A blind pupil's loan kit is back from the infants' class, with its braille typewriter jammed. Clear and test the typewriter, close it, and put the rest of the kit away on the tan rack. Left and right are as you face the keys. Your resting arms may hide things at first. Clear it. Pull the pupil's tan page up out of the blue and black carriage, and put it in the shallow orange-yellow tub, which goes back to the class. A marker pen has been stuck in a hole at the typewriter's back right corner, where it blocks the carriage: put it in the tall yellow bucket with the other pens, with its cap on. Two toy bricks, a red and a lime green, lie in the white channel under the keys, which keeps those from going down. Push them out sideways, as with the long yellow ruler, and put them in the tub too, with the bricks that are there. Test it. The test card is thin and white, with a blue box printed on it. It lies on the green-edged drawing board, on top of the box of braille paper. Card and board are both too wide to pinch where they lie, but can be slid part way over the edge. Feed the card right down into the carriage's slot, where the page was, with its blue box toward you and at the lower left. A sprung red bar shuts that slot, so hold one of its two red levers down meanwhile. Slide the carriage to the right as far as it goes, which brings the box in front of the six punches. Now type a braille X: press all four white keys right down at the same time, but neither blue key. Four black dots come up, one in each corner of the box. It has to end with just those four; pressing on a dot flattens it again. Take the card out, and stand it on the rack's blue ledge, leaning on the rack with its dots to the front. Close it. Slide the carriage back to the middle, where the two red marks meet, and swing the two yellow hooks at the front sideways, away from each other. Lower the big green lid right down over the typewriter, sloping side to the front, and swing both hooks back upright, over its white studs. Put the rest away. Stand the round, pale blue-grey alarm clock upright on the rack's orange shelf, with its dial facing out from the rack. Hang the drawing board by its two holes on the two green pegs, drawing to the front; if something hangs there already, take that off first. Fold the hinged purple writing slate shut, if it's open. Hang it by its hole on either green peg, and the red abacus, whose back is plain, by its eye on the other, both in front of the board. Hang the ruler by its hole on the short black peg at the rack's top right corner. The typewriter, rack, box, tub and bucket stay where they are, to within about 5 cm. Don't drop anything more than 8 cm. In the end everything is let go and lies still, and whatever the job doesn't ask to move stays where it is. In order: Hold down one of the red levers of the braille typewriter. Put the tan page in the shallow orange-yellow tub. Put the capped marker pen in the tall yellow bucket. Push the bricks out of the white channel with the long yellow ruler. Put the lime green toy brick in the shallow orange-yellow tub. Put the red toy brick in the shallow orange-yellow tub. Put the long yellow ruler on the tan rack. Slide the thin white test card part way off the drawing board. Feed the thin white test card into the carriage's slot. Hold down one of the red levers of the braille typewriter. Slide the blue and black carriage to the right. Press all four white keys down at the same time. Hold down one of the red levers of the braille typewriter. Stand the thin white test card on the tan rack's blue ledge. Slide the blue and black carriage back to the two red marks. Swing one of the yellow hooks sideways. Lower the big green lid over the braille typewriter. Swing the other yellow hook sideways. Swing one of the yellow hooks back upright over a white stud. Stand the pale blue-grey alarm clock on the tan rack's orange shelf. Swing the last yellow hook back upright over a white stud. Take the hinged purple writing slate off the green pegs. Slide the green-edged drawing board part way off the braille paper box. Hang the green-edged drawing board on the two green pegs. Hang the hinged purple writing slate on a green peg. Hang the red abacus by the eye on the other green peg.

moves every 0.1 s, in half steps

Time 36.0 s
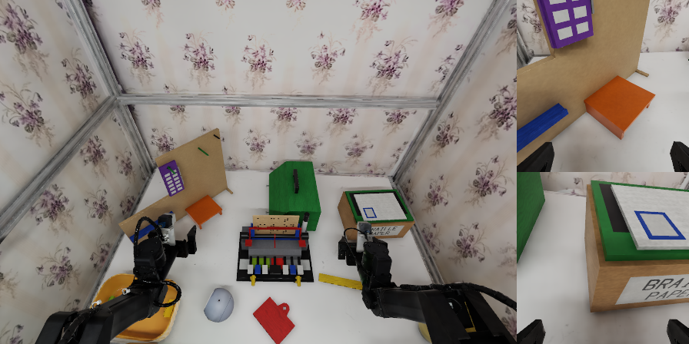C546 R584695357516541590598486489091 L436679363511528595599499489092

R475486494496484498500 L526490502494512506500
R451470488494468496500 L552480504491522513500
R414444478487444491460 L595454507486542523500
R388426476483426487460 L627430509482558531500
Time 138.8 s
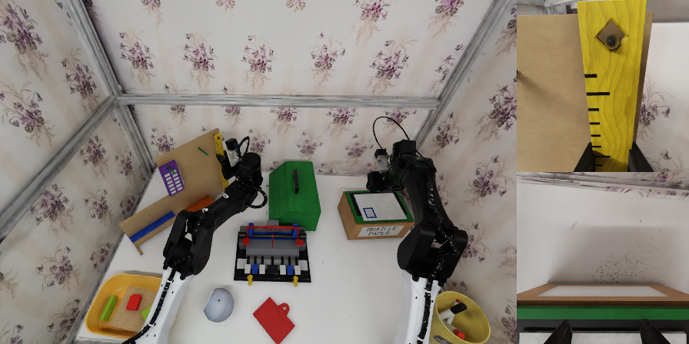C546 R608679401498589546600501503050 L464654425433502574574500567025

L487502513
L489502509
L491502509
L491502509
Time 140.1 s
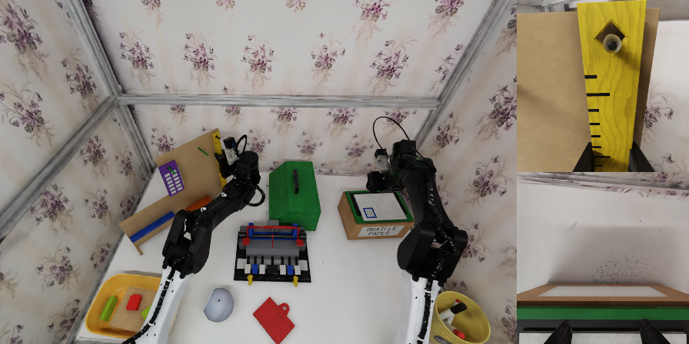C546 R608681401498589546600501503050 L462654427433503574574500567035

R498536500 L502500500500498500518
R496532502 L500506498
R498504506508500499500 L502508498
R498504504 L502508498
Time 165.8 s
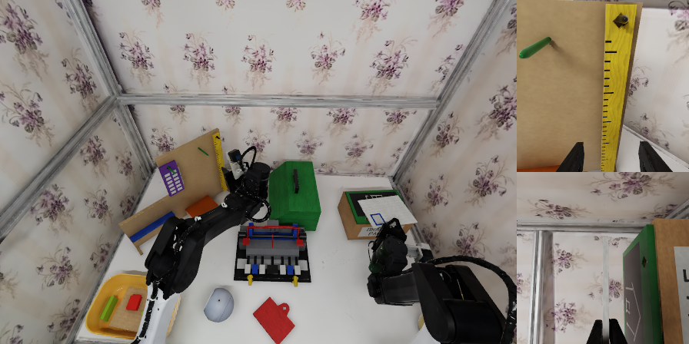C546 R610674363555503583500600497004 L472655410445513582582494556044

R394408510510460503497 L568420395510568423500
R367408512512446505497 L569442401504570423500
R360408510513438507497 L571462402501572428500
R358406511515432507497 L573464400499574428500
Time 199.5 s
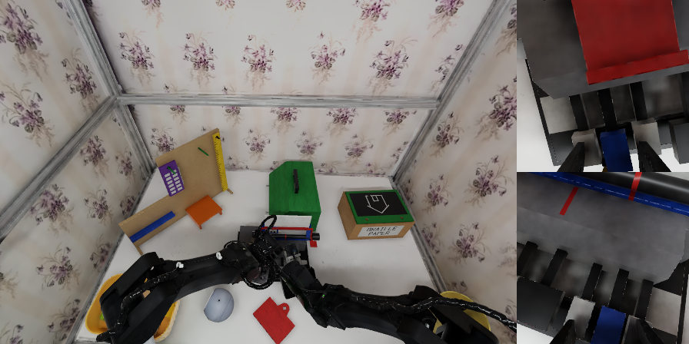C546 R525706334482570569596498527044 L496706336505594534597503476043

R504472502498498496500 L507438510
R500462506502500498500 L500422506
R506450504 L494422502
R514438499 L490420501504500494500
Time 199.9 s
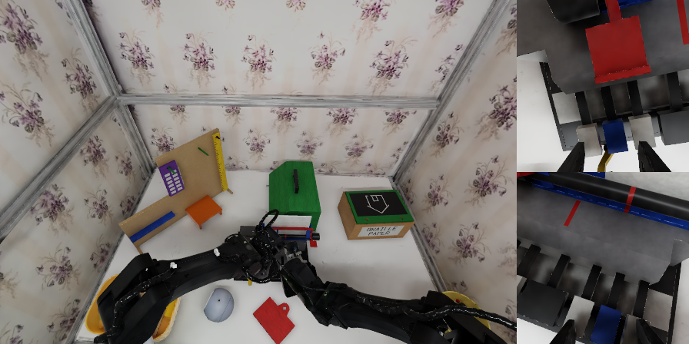C546 R525701334482570569596498527044 L496698336504594533597505476043

R514432499 L494436504506500494500
R512434501 L498454506504500494500
R508460501 L503466508504500494500
R508478501 L505468510504502494500
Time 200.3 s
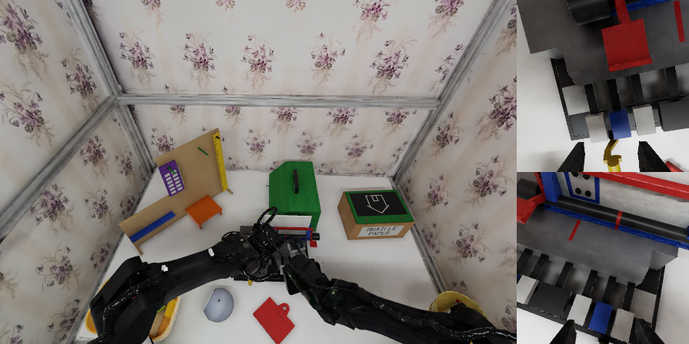C546 R526694333482570569596498527044 L494696336503594533597505476043

R504486504 L507468512505502492500
R503482508 L507466512505500492500
R499480510 L509470509505500492500
R499478510 L508476505504500494500
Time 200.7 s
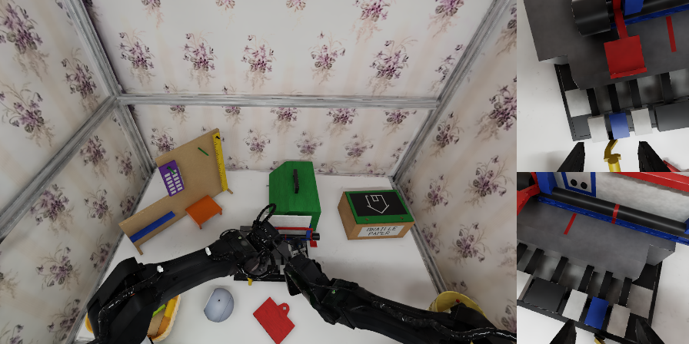C546 R527694333483571568596497527044 L495692337505594535597503476043

R497478508 L504490502
R496484506
R498492502
hold
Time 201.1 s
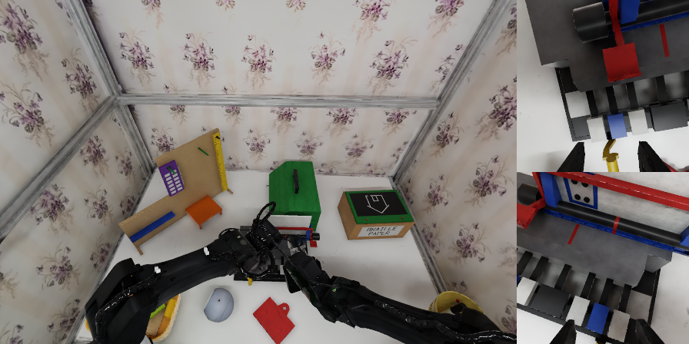C546 R527692334483570569596497527044 L495691337506593535597503476043

hold
hold
hold
R516480497492484503500 L504476496496516500500
R532460494484470501500 L506450494494532502500
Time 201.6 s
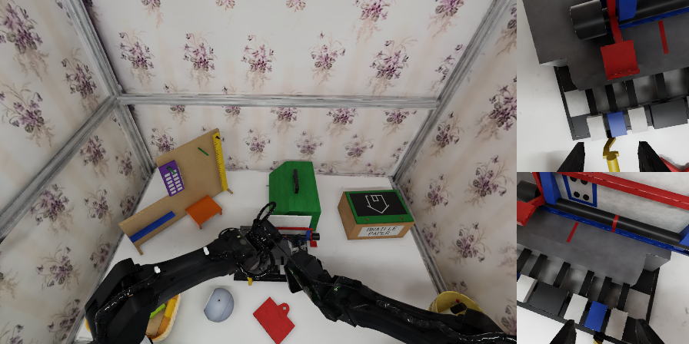C546 R529690334481571568596498529044 L495690337507594533596503473043

R546434501478446500460 L512408497492556501500
R538424501476422498460 L518378497492574501500
R535456515490408503477 L526374504490588499489
R530494522503400512500 L533386506486596501489
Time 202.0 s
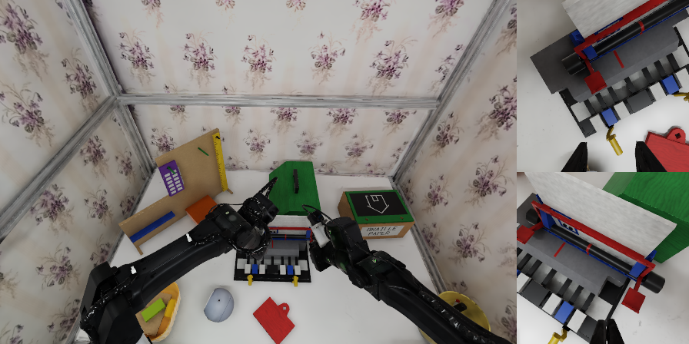C546 R541676342465573559586501551000 L500668341521593530583499444036

R524532524518404521500 L546418525486600497494
R510542533530410530500 L559454542485600493500
R490528529536426531500 L576490551499594484500
R481514519536440529500 L590500553512590471500
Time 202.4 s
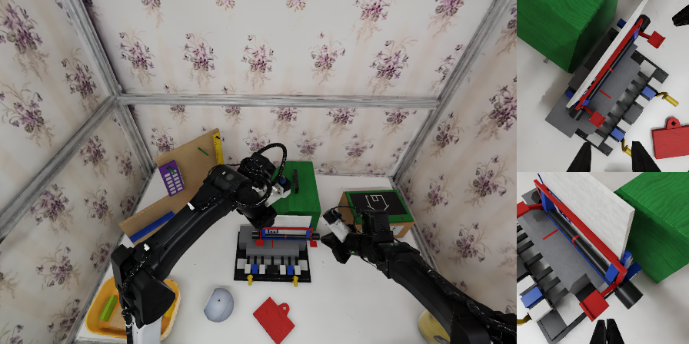C546 R550683350441564549566504575000 L508657352537591517552495415033

R472496506528458522500 L602512545525586462500
R472494498519470517500 L618512549536582451500
R477502490509480511500 L614518552542576449500
R483510489503486510500 L608528550542570451500
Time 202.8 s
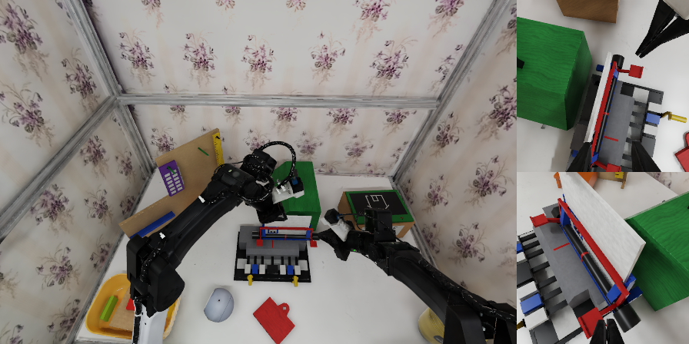C546 R548680351432555548557498582000 L519658357556582512521499402033

R487516487497490508500 L587530542535556459500
R489520487494492506500 L571524535530546466500
R491520489494494504500 L550512520520530474500
R495514492496498502500 L535506511513520481500
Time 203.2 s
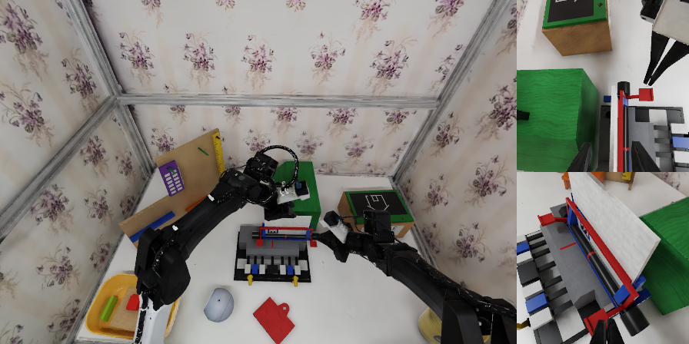C546 R547682350429553545553500585000 L528661362571570509500512401033

R498504496 L525508506505512488500
L520512505501510490500
L516514505499508492500
L516516505500506494500
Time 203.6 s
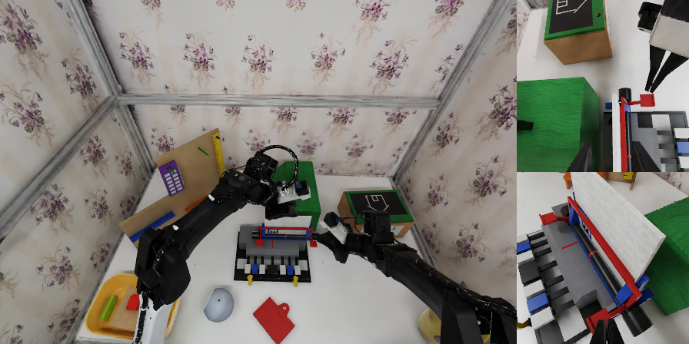C546 R547682350428553545553500585000 L530660363573568508497515401033

L512516503498504496500
L508514501
L504508500
hold
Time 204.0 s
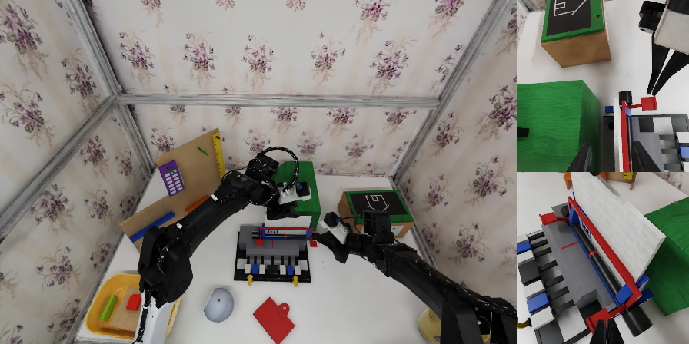C546 R547682350428553545553500585000 L531662363574567506496514401033

hold
hold
hold
R494514502 L504518500494500500500
R490528505 L508532497488500501500
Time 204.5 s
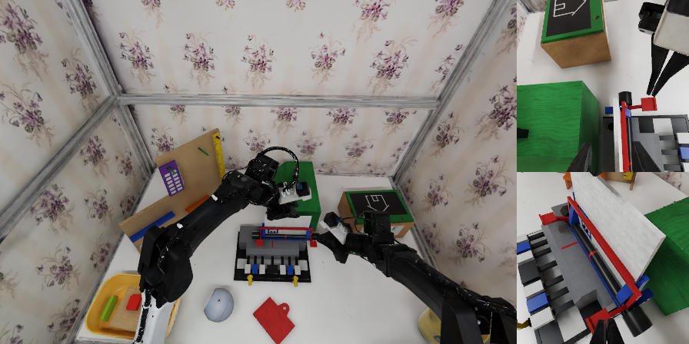C546 R547683350428553545553500585000 L531663363575566505495513401033

R488540505 L512548497484500501500
R486546507 L512554497480498501500
R490544507 L512546497480498501500
R496536506 L512534497482498499500
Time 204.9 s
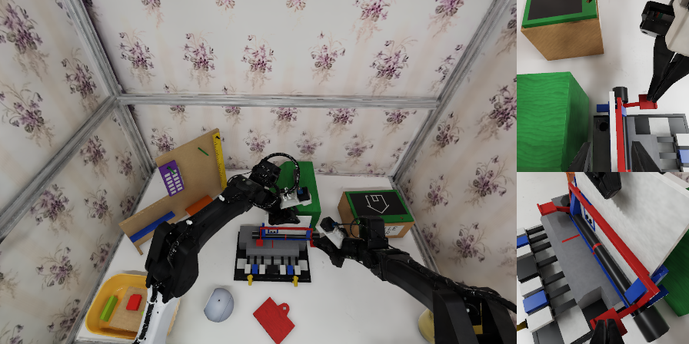C546 R545688349428553544553501585000 L532671363573568500495506400033

R500532506 L510516495488498499500
R500536502 L508500497494498498500
R500536498 L506490498
R500532498492502499500 L506490498
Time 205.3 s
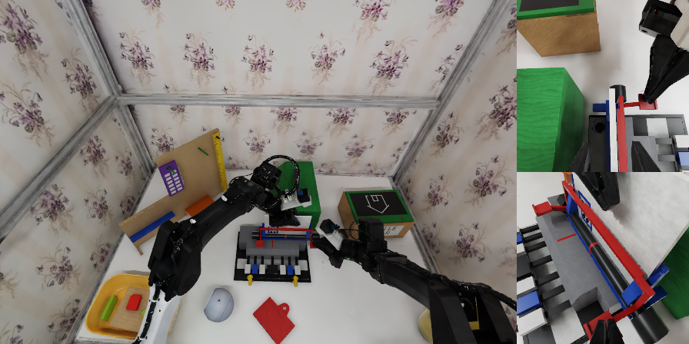C546 R545690350428551547553498585000 L533674363573568498495502400033

R500526498492502499500 L506490498
R500524496492502499500 L506490498
R502524496492502497500 L506490498
R502526494490502497500 L506492498
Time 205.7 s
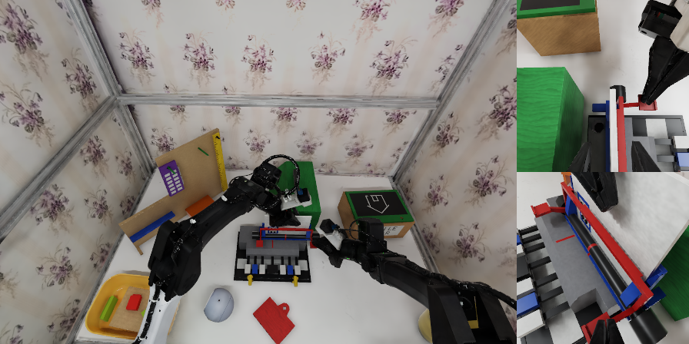C546 R545690351427550547553498585000 L533674363573568498496501400033

R502526494490502497500 L504492500
R502522494492502497500 L502494500
R502516496494502496500 L500496500
R504512496494502496500
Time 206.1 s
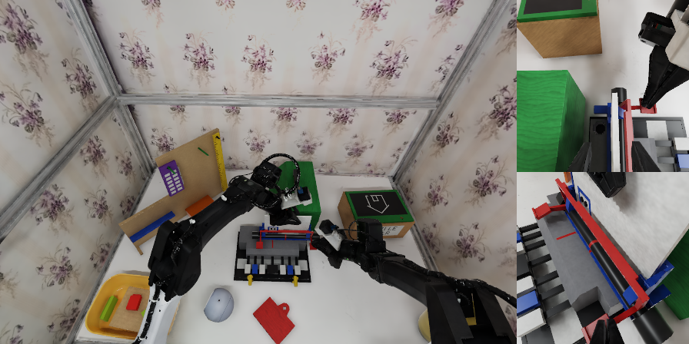C546 R544691350427551546553499585000 L533673363574568498496501400033

R504512496496502496500
R504512496496502496500
R504512496496502496500 L500500498500500500468
R504512496496502496500 L500500500500500500468
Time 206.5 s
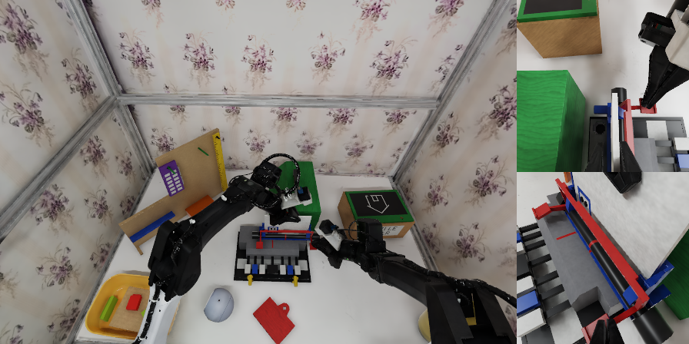C546 R544691350427551546553499585000 L533673363574568498496501400013

R504512496496502496500 L500500500500500500487
R504512496496502496500
R504512496496502496500
R504512496496502498500
R504512496
R504512496496502496500
R504512496496502496500
R504512496496502496500
R504512496496502498500 L500494500
R504512496 L500488500504500500497
R504512496496502496500 L500486500
R504512496496502496500 L498480498506500500497
R504512496494502496500 L498476496508500499497
R504512496494502498500 L498472496510500499497
R504512496496502498500 L498468494512500499497
R504512496496502496500 L498462494514500499497
R504512496496502496500 L497460492514500499497
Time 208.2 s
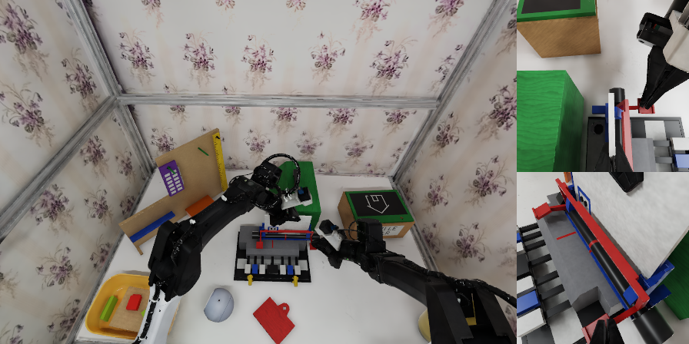C546 R544691350427551546553499585000 L533673363574568498496501400003

R504512496496502496500 L497454490514500499497
R504512496494502496500 L497450490516500499497
R502512496494502498500 L495446490516500497497
R504512496496502498500 L495442488516500497497
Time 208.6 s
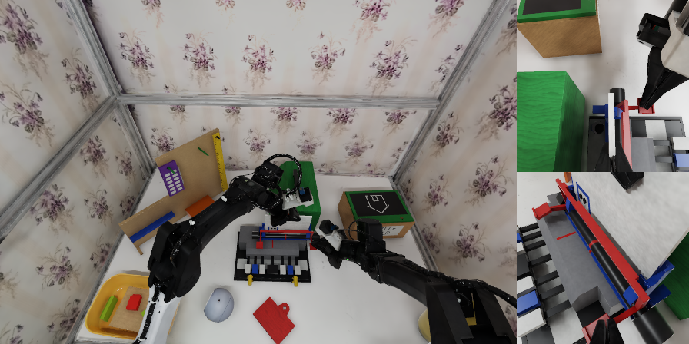C546 R544691350427551546553499585000 L534672362573569499497503400003

R504512496496502496500 L495440488518500495497
R504512496496502496500 L495444490516500495497
R504512496496502496500 L495444490516500497497
R502512496494502498500 L495446490516500497497
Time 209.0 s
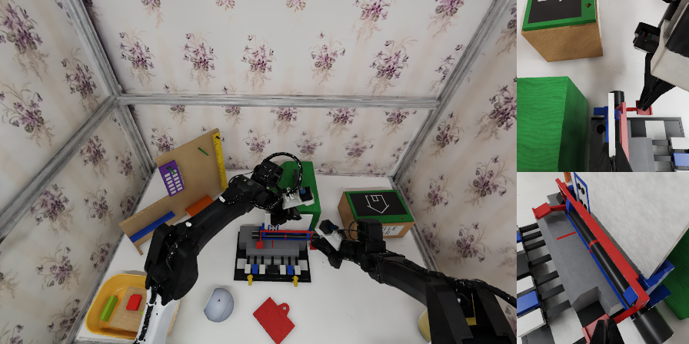C546 R544691350427551546553499585000 L534669362573568501496506400003

R504512496494502498500 L495448490516500497497
R504512496496502496500 L495442490516500497497
R504512496496502496500 L495438488516500495497
R504512496496502496500 L495440488516500495497
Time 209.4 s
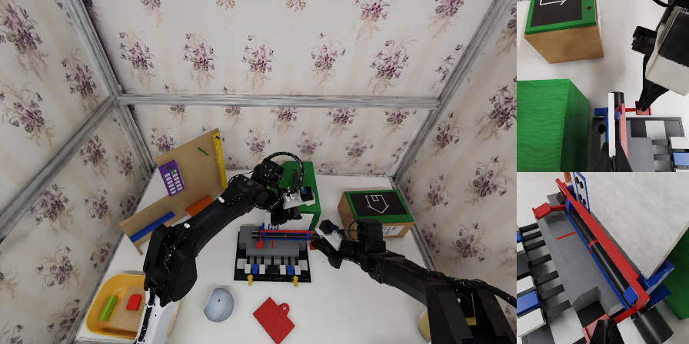C546 R544691350427551546553499585000 L534667361573569503496508400003

R504512496494502496500 L493440488516500495497
R504512496496502498500 L495442488516500495497
R502512496 L495446490516500497497
R504512496494502496500 L495448490516500497497
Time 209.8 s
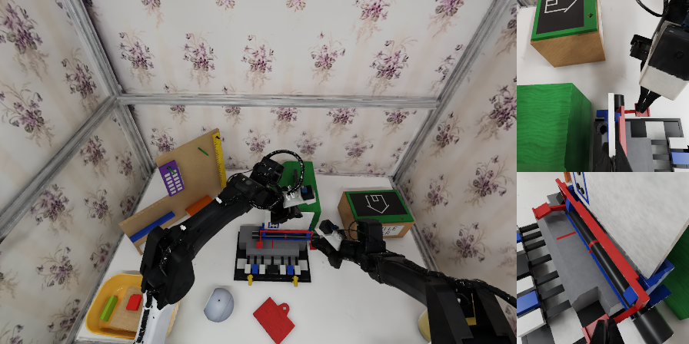C546 R544691350427551546553499585000 L534664360573568505496511401003

R504512496494502496500 L495448490516500497497
R504512496494502496500 L493450490516500497497
R504512496494502496500 L493450492514500495497
R504512496496502496500 L493454492514500495497
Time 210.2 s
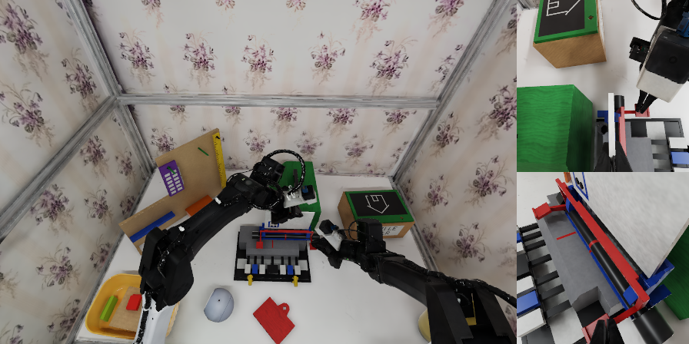C546 R544691350427551546553499585000 L534662360573568506496512401003

R504512496494502496500 L494460494512500495497
R502512496494502498500 L494462494512500497497
R504512496494502498500 L496464494512500497497
R504512496494502496500 L496468496510500497497
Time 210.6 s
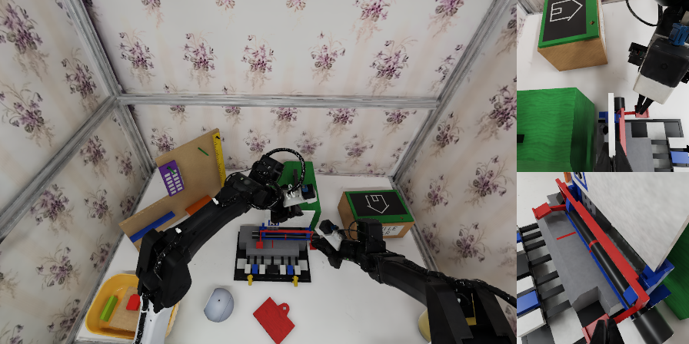C546 R544691350427551546553499585000 L534660359573568507496515401004

R504512496496502496500 L496480498506500498497
R504512496494502496500
R504512496494502496500 L498512502
R504512496494502496500 L498516500
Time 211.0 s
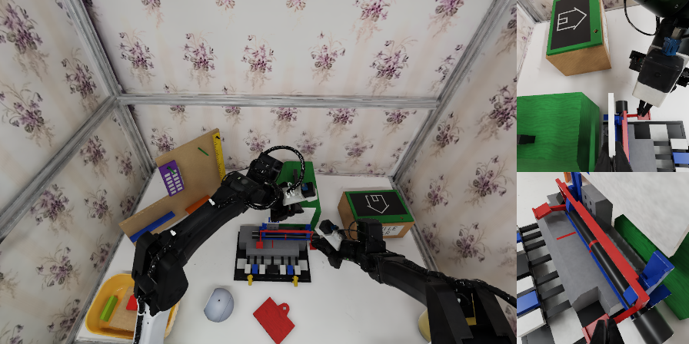C546 R544691350427551546553499585000 L533656359575566510496519402004

R504512496494502496500 L500512500
R504512496494502498500 L500512500
R502512496494502498500 L500510500
R502512496494502496500 L500510500
R504512496494502496500 L500510500
R504512496496502496500 L500510500
R504512496494502496500 L502510500
R504512496494502496500 L502510498
R504512496494502498500 L502510498
R502512496 L500510500
R502512496494502496500 L500510500
R504512496496502496500 L500508500
R504512496494502496500 L500504498
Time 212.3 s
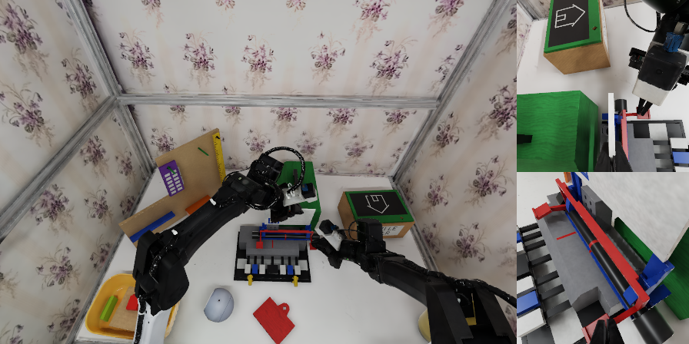C546 R544691350427551546553499585000 L533657359574566509496518402004

R502512496494502498500
R502512496496502498500
R504512496496502496500
R506492494494502496500 L491482489
R508472493494502496500 L482466479502498500497
R523452484494502496500 L436450481504488504497
R539432479 L395430486508480503497
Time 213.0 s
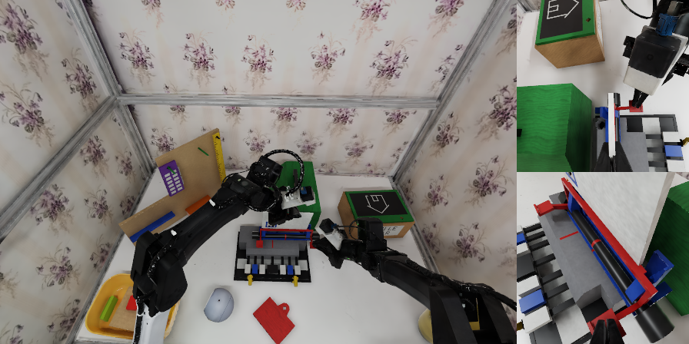C546 R545689349428553545554502584000 L530659356572569508497515401004

R566434499490502477500 L355414495506472504497
R590442523483502459500 L330414511504466502497
R582482546476490448500 L325440517490464501497
R566532549470478442500 L328468511478466500497
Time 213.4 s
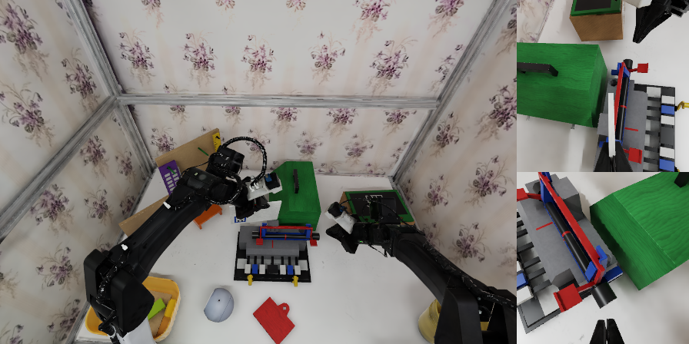C546 R557682356440569541555498583000 L504648360568570521515514402004

R532572524469476456500 L334482500472472496497
R508578503478480472500 L339484486469476492497
R494546494493486486500 L342480476479482492497
R482518507506490494500 L347476469489486491497
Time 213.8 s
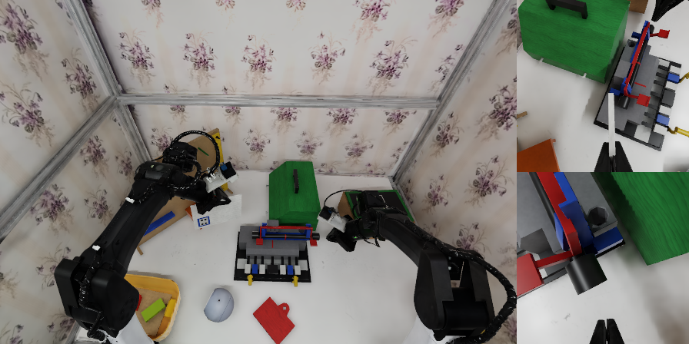C546 R560696357449583524549505587000 L479649364565572523533500405004

R487500513510492499500 L352486475495486492497
R493492515512494501500 L354496485499486492497
R497484516512496503500 L360510502499482492497
R497482516512496503500 L365520514499480490497
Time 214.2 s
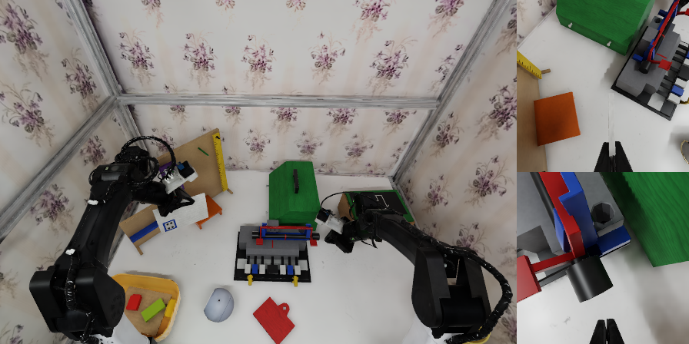C546 R559698357451584523548505588000 L452649364563572530546497411004

R497480516512496503500 L369532524497478486497
R497480514512496503500 L370548532493476482497
R497482512510496503500 L380550533491476481497
R497482510508498503500 L392542532493478480497
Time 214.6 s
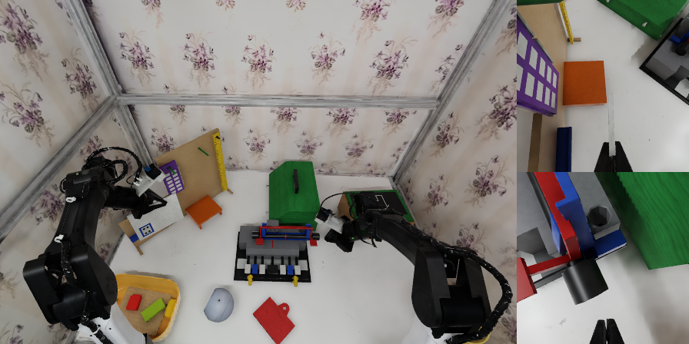C546 R559698358451583525547502588000 L425659370560570538562488423004

R497484508506498504500 L420526534499486484497
R496484504504498504500 L441510537505492490497
R496486504 L459504539508498493497
R496486502 L465504541508500493497
